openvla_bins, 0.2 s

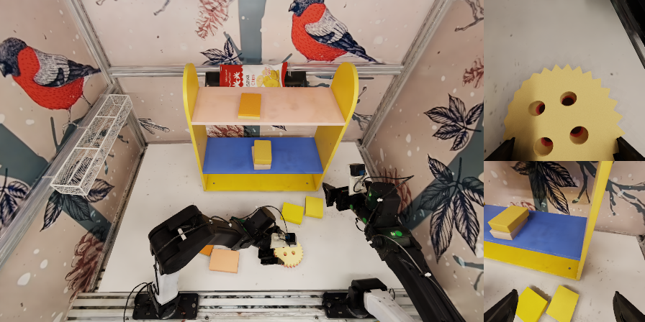R 318 75 767, -20 -46 87, 98 -17 13, 94. L 147 329 857, 72 51 48, -13 77 -62, 83. Camera 898, -1 -64 -77

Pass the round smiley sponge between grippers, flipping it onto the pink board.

128 128 128 128 128 128 254 124 121 118 127 128 132 215
